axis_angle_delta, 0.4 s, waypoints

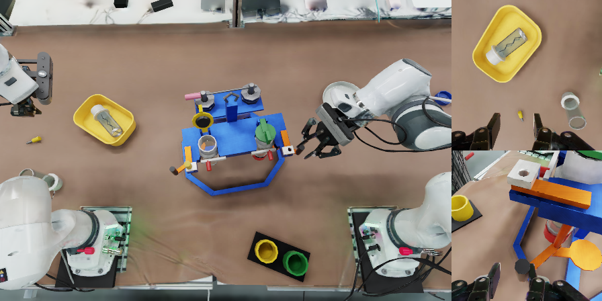R 238 -206 206, -31 57 -76, 87 49 1, 36. L 338 586 349, 11 27 -96, -99 -10 -14, 41. Camera -14 30 934, 33 2 -94, 0 -100 -2

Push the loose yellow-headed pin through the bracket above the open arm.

right position: -1.6 0.2 -0.1; rotation: -0.74 0.61 0.27 0.6; gripper: 3.6
left position: 1.6 4.3 -4.7; rotation: 0.87 -0.01 -0.49 2.1; gripper: 4.2
